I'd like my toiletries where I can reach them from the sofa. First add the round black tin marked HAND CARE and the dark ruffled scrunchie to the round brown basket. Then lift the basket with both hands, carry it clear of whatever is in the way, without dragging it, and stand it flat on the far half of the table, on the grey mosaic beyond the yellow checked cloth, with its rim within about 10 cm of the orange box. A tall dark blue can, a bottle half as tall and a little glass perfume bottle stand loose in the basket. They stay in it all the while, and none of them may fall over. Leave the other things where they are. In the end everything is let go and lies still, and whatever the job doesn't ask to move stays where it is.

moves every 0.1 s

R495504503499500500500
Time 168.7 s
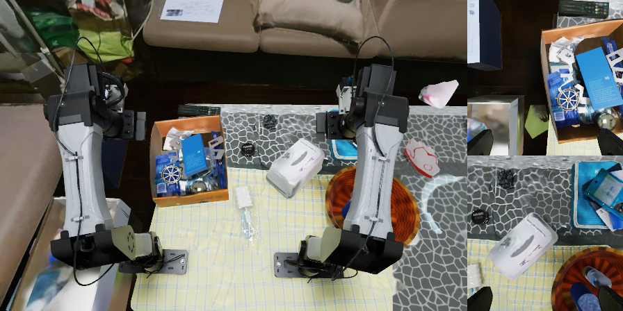C558 R568646360500587549600502496092 L428649365506588547600495495092

R490508505498499500500
R479515510495499500500
R472521515494499500500
R472523516494500499500
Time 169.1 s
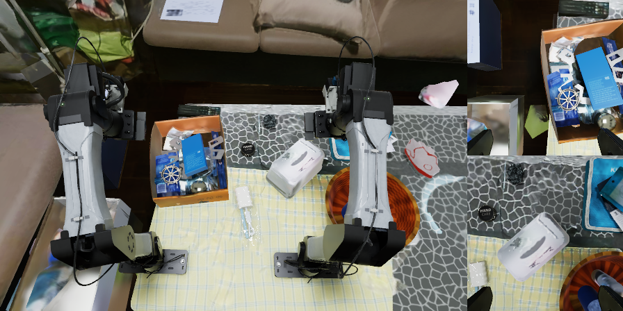C558 R560651364497589545600502501092 L428649365506588547600495495092

R473524515494501499495
R472523515494502499495
R470524516493502499500
R478519513495502499500
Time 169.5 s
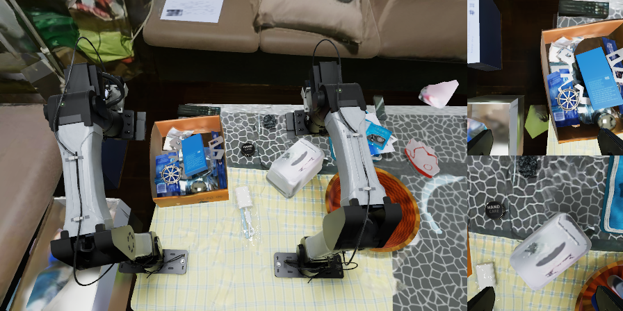C558 R550658370497593537600502504088 L428649365506588547600495495092

R478519513495502499500
R475518514496501499500
R469522517495500499500
R476516515496501499500
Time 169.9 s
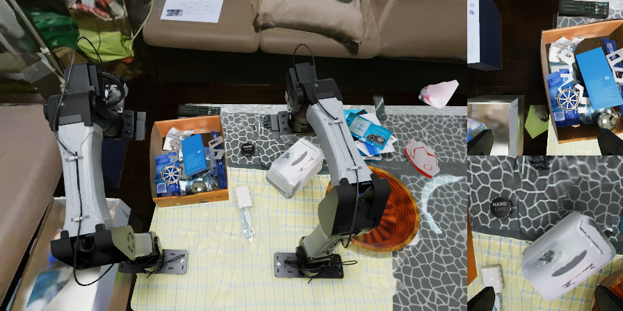C558 R542667374497596528600502505088 L428649365506588547600495495092

R475513516497501499500
R472509520499501500500
R467512522498500500500
R474509518
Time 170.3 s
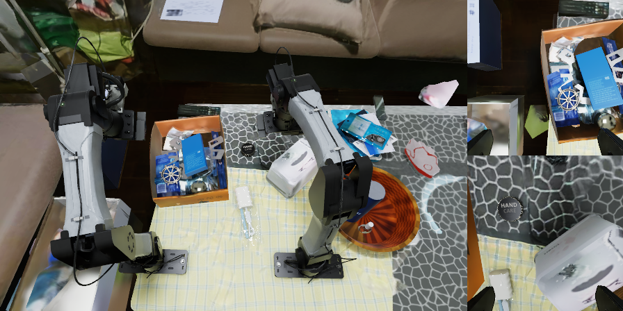C558 R533674379497598521600502506088 L428649365506588547600495495092

R473510518499500500494
R470510520499500500494
R465514522498499500500
R473512516
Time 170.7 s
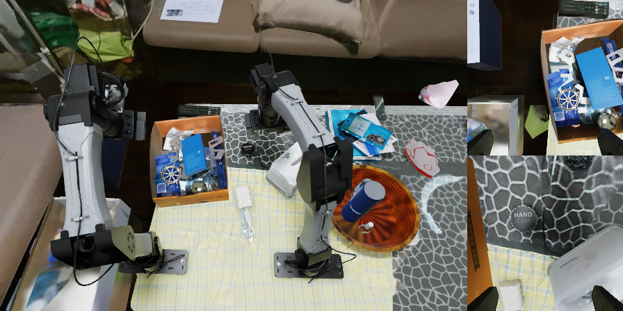C558 R525679384497598518600502508082 L428649365506588547600495495092

R476516514497500500500
R476518515498500500500
R472524516497499501500
R476520511
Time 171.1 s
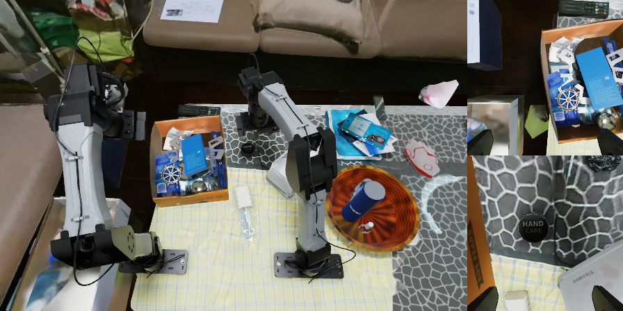C558 R518689389499599511600500509082 L428649365506588547600495495092

R483519510
R488516510503501502500
R491519506
R494523499
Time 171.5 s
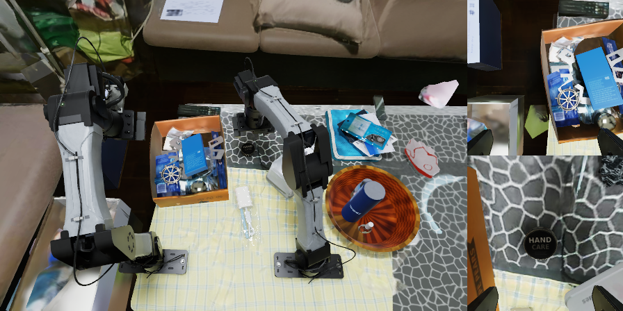C558 R516693393497599514600502508082 L428649365506588547600495495092

R495523498
R495520498
R495514497
R495513497
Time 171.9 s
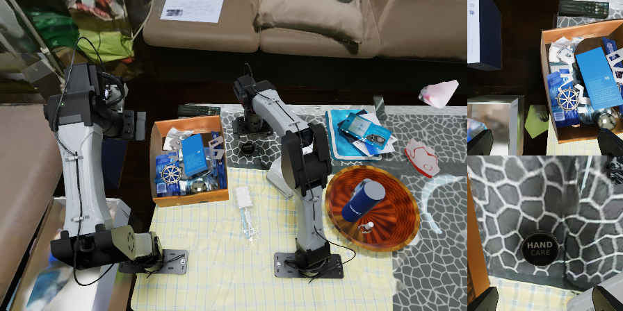C558 R516698393497599513600501508082 L428649365506588547600495495092

R494513498
R494514498
R495515498
R495515498
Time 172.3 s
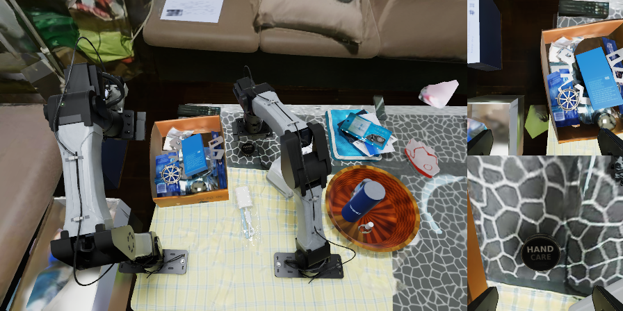C558 R515700393497599514600502508082 L428649365506588547600495495092

R495512497
R495509497
R495507498
R495506498
R495506498
R495506498
R495506498
R495506498
R495506498
R495506498
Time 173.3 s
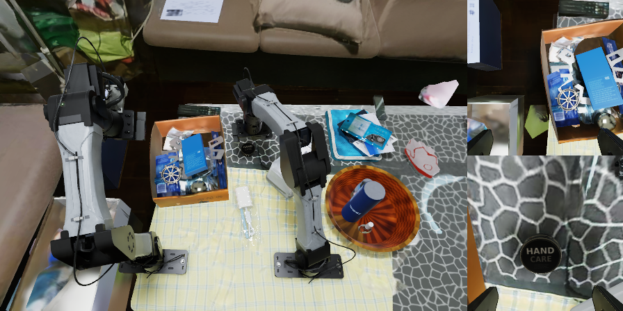C558 R515702393497599513600501508082 L428649365506588547600495495092

R496506498
R497504498
R499502499
hold
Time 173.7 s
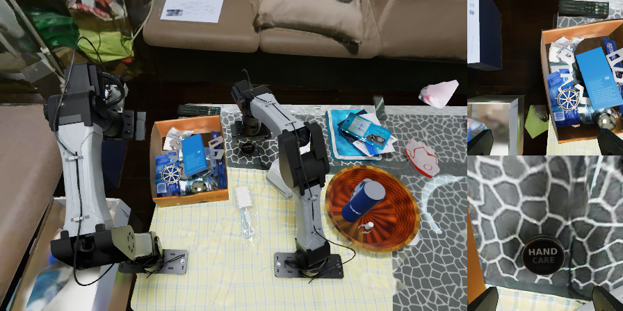C558 R514703393498599512600501508082 L428649365506588547600495495092

hold
R499505500
R499510501
R499522501
R498532501
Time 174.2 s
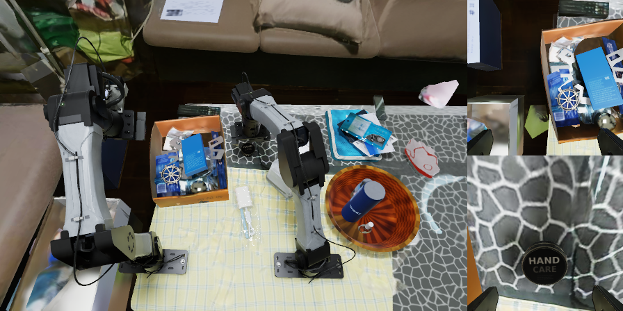C558 R514707394497599514600502508082 L428649365506588547600495495092

R499535499498499499492
R499533498497499499492
R499522499498499500492
R499514500499500500495
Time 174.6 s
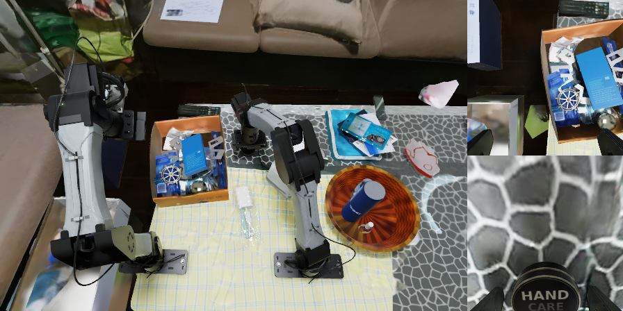C558 R514718394498599512600501508072 L428649365506588547600495495092

R499506500500500500467
R499502500500500500469
R500501499500500500486
R500501499500499500487
R500501499500499500487
R500501499500499500487
R500495499500501500490
R501488499
R502469501501505500490
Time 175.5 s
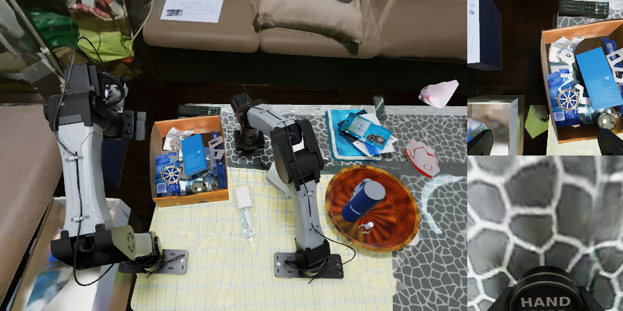C558 R514718393498599511600501508053 L428649365506588547600495495092

R502450503503509501490
R501429510506512502490
R500413517511514503490
R499426518513511504490
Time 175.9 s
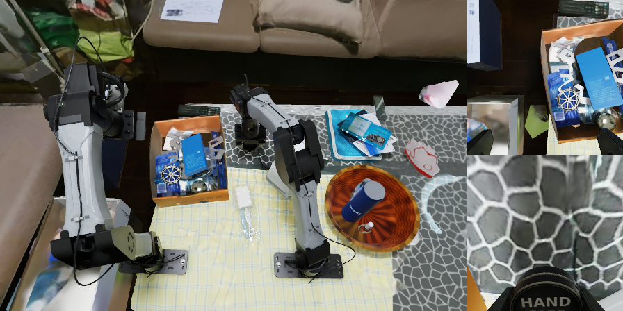C558 R514706392500600506600500498053 L428649365506588547600495495092

R511427516513514503490
R524427509510518502490
R535433508510520502490
R543440510512522502490
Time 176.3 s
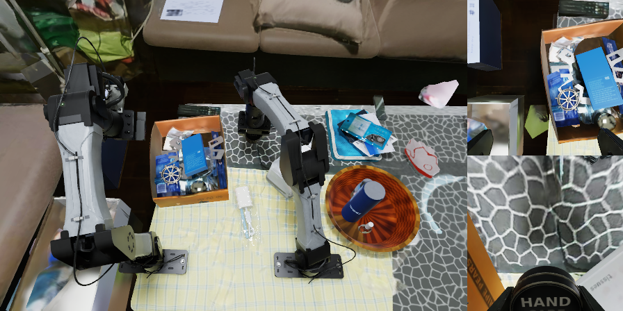C558 R519692392500600509599501484053 L428649365506588547600495495092

R548448507510521501490
R548459503508519500490
R549466501508518500490
R551470498507518500490
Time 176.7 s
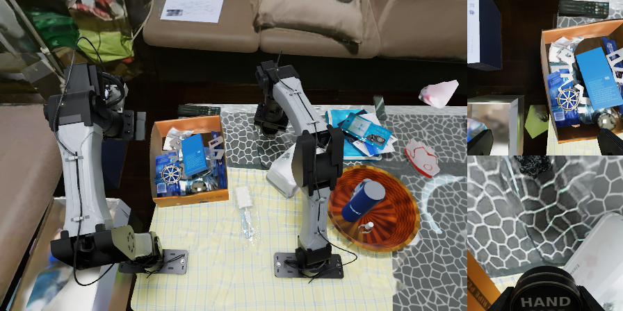C558 R532686392502599511595502467053 L428649365506588547600495495092

R540476495505513499490
R540479495505513499490
R543482493504513499490
R550481493504516499490
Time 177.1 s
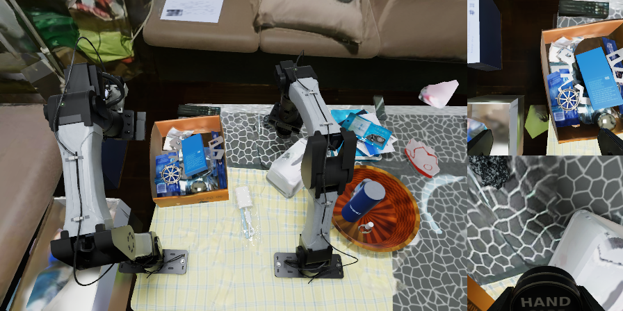C558 R545685389504599510588502453054 L428649365506588547600495495092

R540479496505513499490
R538479495506512499490
R541480493505513499490
R548480492505515499490
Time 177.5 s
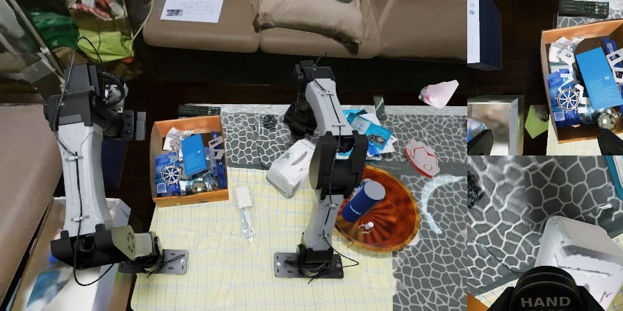C558 R557684387505599509581502442054 L428649365506588547600495495092

R539480494505512499490
R537480493505512498490
R540481492504513498490
R547481491504515498490
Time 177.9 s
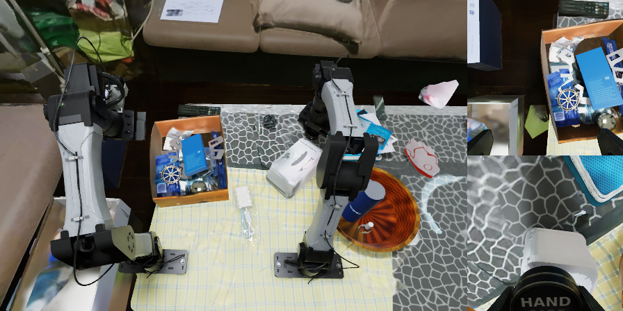C558 R569684385506599509573502432054 L428649365506588547600495495092

R539481491504512498490
R537480491504512498490
R540480489504513498490
R547479488504516498490
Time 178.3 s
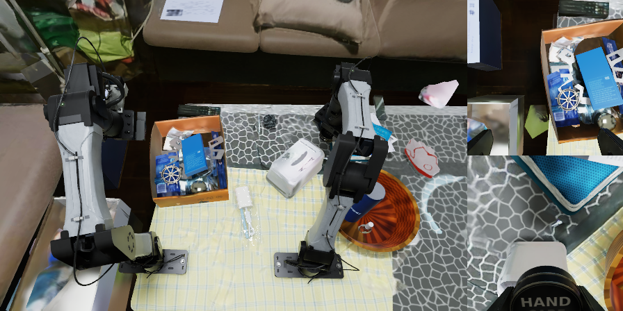C558 R580684383507599508564502423054 L428649365506588547600495495092

R537479491504513498490
R535479490504513498490
R538479490505514498490
R541480488504516498490
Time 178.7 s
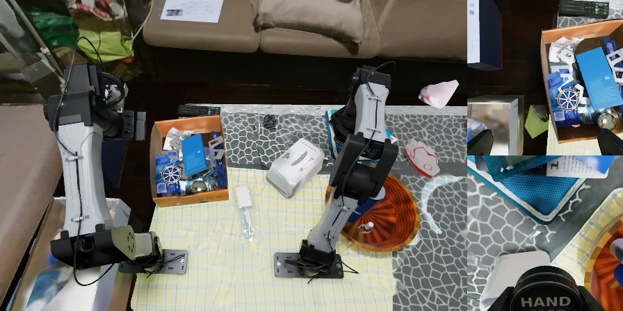C558 R591683378507600506552501415054 L428649365506588547600495495092

R544480483504518498490
R543481481504519498490
R537483482503517499490
R535484477503518499490
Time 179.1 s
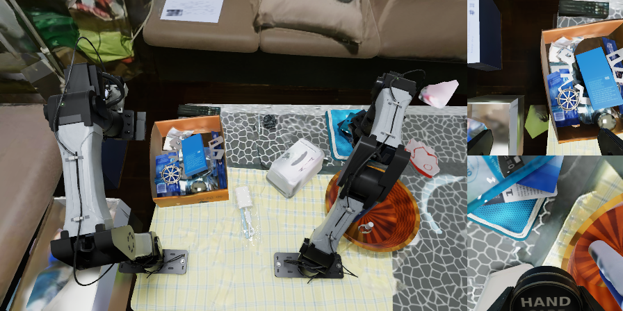C558 R603682371508600504536501407054 L428649365506588547600495495092

R535484475503519499490
R530484476503517499490
R528485470502517499490
R526485466502518500490
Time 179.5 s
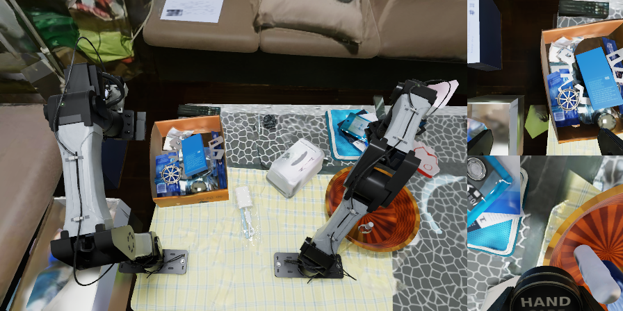C558 R612683363507600502519501402054 L428649365506588547600495495092

R522485466502517500490
R520484463502518500490
R518484460502518500490
R515484462502517499490
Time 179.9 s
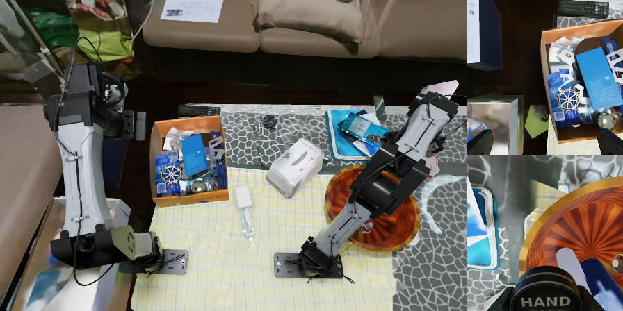C558 R618683354505600500503500400054 L428649365506588547600495495092

R516486460502517499490
R515487459501518499490
R515488461501517499490
R512491460501517499490
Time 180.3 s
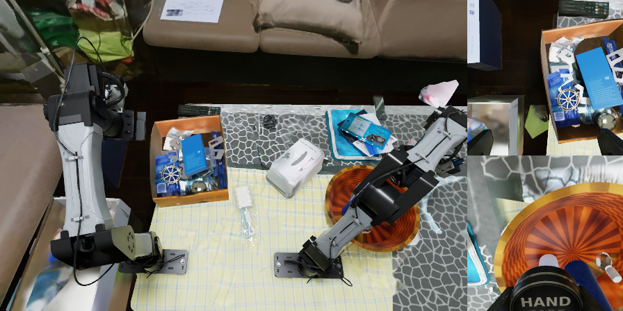C558 R623684340502600498483498401054 L428649365506588547600495495092

R509495457502516499490
R508497456502516499490
R507492471502511497490
R501495478502508496490
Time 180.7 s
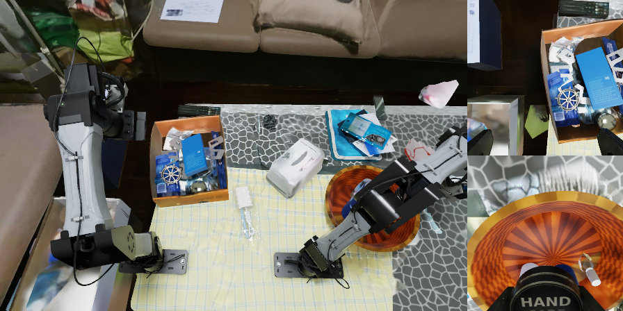C558 R625687328499600497470496405054 L428649365506588547600495495092

R498499482502505496490
R496500479502505496490
R498498480502505496490
R498496483502504496490
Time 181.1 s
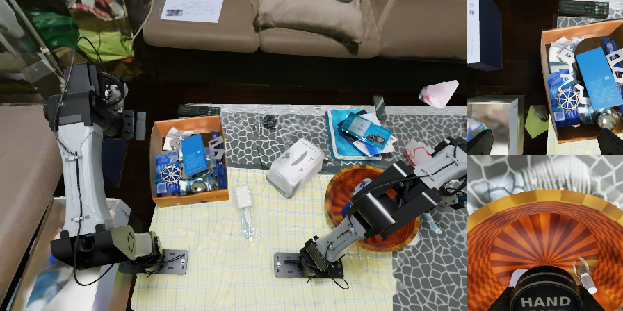C558 R623691324498600497466496406054 L428649365506588547600495495092

R499494486502504496490
R501491490502503496490
R501491490502502496490
R502492491502502496490
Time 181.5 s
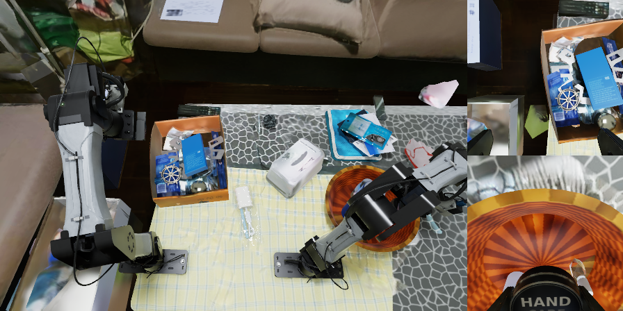C558 R621693321498600497465496407054 L428649365506588547600495495092

R500493489502502496490
R501493489502502496490
R501492490502502496490
R502490493502501495490
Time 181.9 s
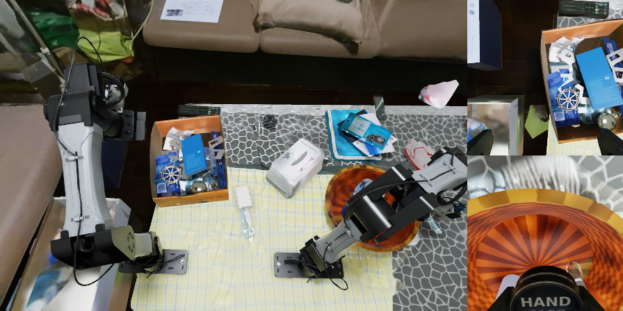C558 R620695320498600497463496407054 L428649365506588547600495495092

R503489495502501495490
R503488495502501495490
R503487495502501496490
R503487495502501496490
R503487495502501496490
R503487495502501496490
R504488495502501496490
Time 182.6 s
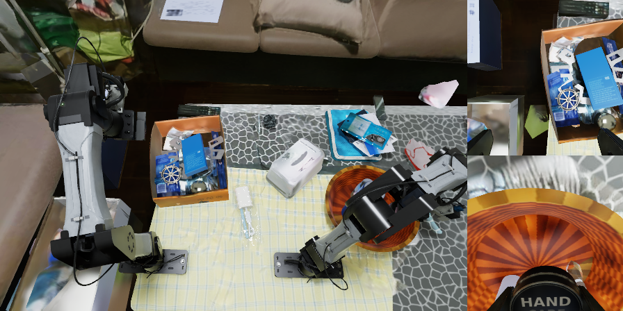C558 R620695319499600497463497407054 L428649365506588547600495495092

R504487495502501496490
R503489496501500496490
R502491498501500497490
R502492497
R502492497
R502491497
R502492497
R502492497
R502492497
R502492497
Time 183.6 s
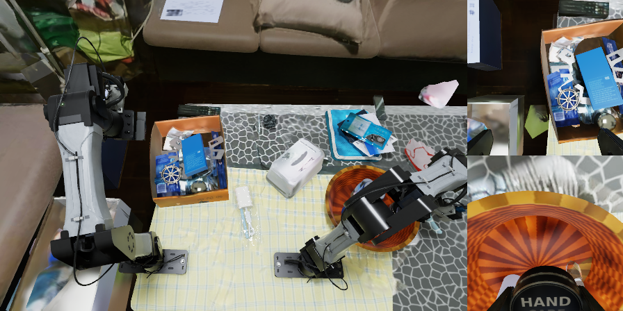C558 R621694319500600498462498408054 L428649365506588547600495495092

R502492497
R502493498
R501496498
R501498499
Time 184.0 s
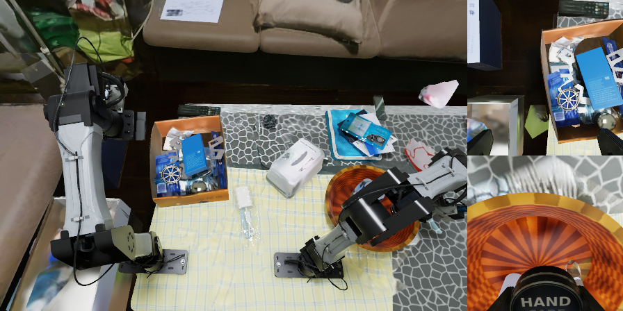C558 R621692319502600499462499408054 L428649365506588547600495495092

R501498499
R501498499
R501498499
R501503499
R502508499
R502523500
R501535500
R498544498
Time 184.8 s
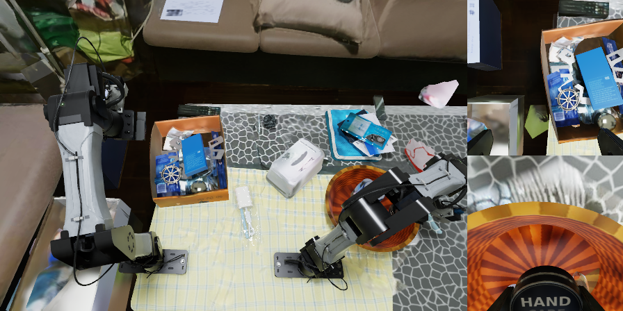C558 R622699319505600500462502408054 L428649365506588547600495495092

R497548497498500503490
R496539497497500504490
R495535496497500505490
R497533497497500504490
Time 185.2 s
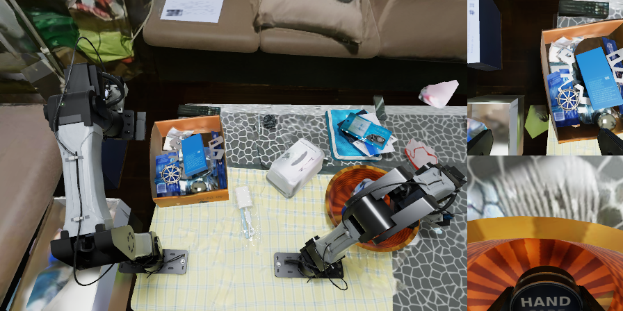C558 R622708319505600500462502408054 L428649365506588547600495495092

R497530497497500504490
R495527496497500504490
R496519497498500503514
R496513497498500503510
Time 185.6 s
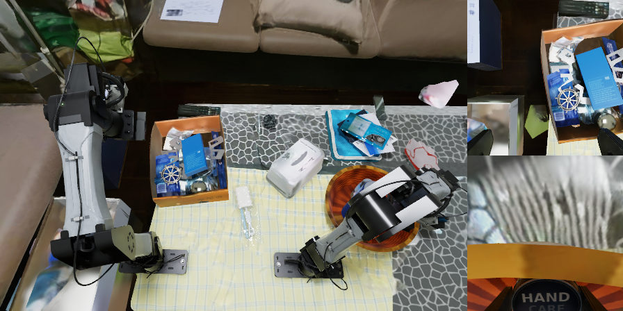C558 R622714319505600500462502408060 L428649365506588547600495495092

R497511497498500503506
R497511498498500503500
R497511498498500503500
R497511497498500503500
R497511498498500503500
R497505498499500501500
R498498498500500499500
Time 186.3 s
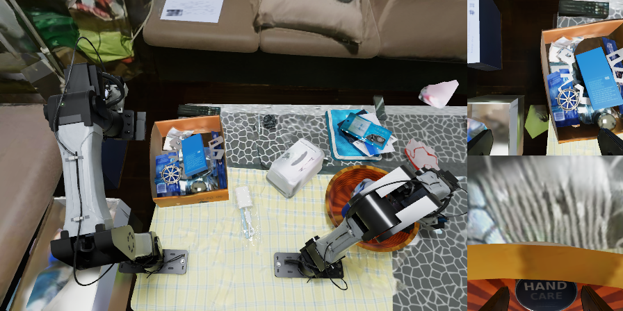C558 R622714319505600500462502408063 L428649365506588547600495495092

R500481499501500496500
R503464500503500493500
R507446501502500495500
R513435503501500497500
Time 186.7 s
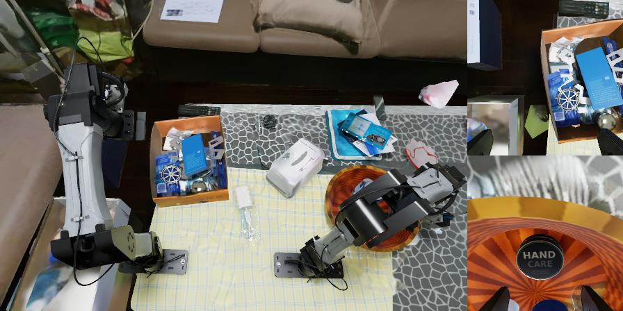C558 R620702318506600501462503408063 L428649365506588547600495495092

R518433513501496497500
R516436521501492497500
R511457533501486496500
R505479543500482497500
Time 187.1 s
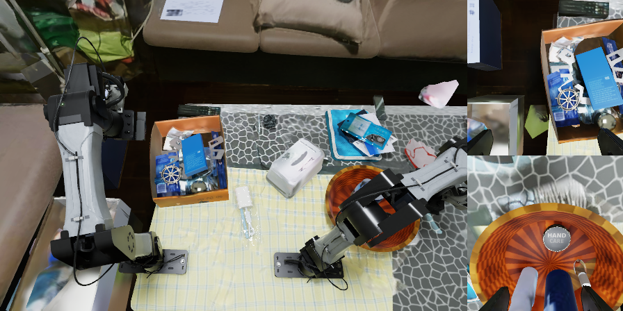C558 R624681324511599504469508405063 L428649365506588547600495495092

R499497538498483500500
R498501537497483500500
R498500540498481498500
R498500536498483498500
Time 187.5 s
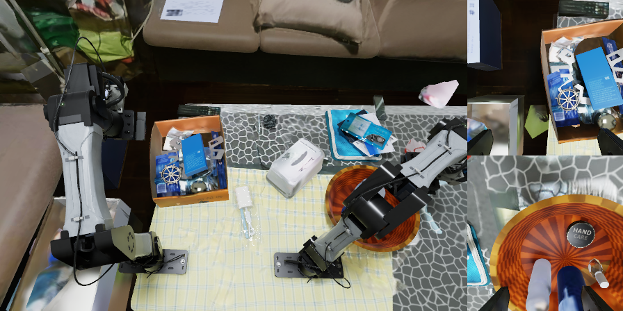C558 R623680336512599506487508401063 L428649365506588547600495495092

R496501537498483498506
R496501540498482497506
R496502536498484498500
R493503537498483498500
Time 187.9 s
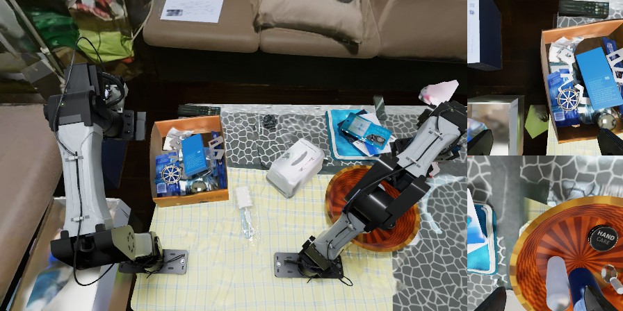C558 R622679347513599509504508400069 L428649365506588547600495495092

R490502539498482497500
R489503536498483497500
R485504536498483497500
R483504536498483497500
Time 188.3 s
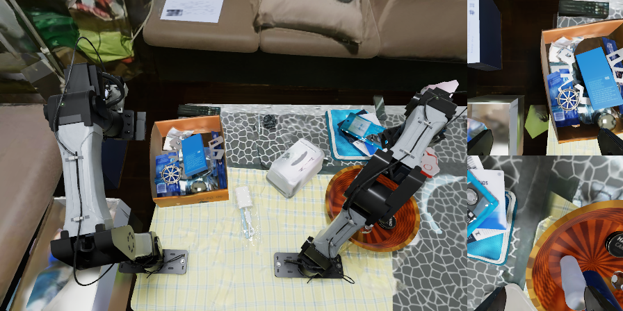C558 R618678356514598510519508402069 L428649365506588547600495495092

R482504536498483497500
R478505536499483497505
R475506536499484497505
R472506537499483497500
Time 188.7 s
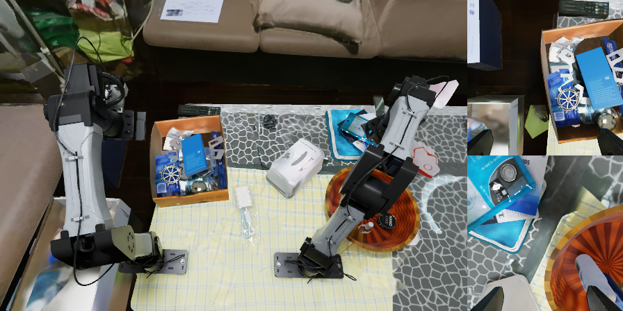C558 R609678368514598513538507408073 L428649365506588547600495495092

R469507536499484497500
R467508534500485497500
R466508533500486498500
R475507525499490498500
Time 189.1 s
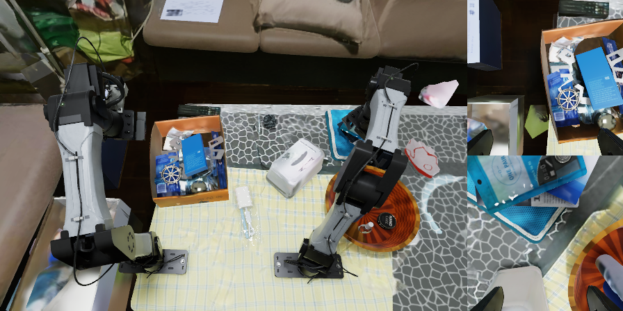C558 R598678377513598516553507415073 L428649365506588547600495495092

R474509524499490498500
R471508525499489498500
R464508528499488498500
R472508524499491498500
